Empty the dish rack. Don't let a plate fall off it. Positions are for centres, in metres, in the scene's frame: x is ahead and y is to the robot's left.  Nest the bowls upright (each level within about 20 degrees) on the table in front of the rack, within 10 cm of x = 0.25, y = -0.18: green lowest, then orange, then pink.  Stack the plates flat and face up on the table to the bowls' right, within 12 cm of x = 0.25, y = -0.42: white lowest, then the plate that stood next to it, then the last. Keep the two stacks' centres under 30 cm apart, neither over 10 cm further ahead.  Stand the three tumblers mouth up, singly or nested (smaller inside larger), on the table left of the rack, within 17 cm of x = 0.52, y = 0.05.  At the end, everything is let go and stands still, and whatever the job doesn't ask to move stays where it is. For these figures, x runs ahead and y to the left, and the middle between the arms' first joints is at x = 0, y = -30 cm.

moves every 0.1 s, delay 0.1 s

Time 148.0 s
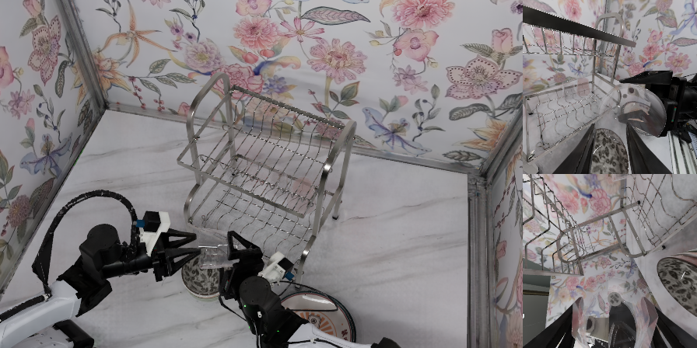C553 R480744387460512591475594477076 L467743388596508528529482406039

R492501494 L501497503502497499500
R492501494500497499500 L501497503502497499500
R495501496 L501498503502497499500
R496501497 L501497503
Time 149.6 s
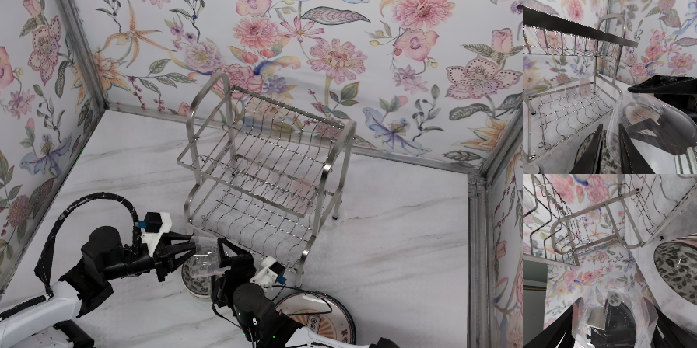C553 R476744384456512589477594476076 L467743388595507531531483407016

L500499500500500500492
L500499500500500500494
L500499500500501500495
L500499499502501500495
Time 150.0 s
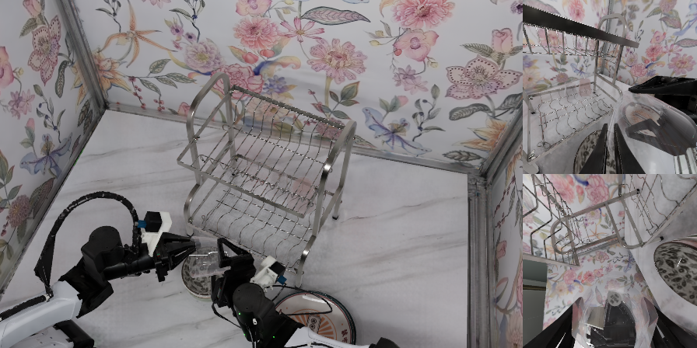C553 R476744384456512589478594476076 L467743388595507531532481407008

L500499499503501501495
L501499498503501501505
L500499499503501501500
L500499499503501501500
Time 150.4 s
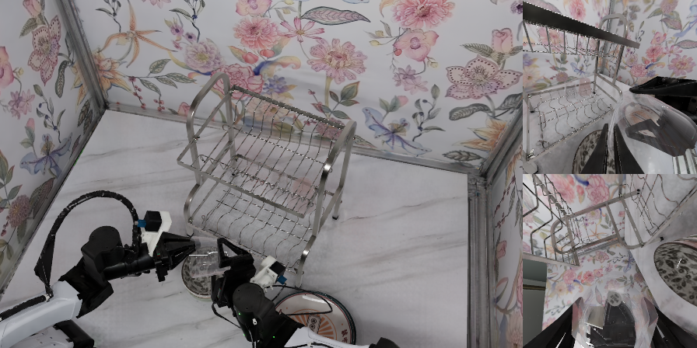C553 R476744384456512589478595476076 L467743388595507531532480407007

L500499499503501501500
L501499498503501501500
L501498499503501501500
L500498499503501501500
hold
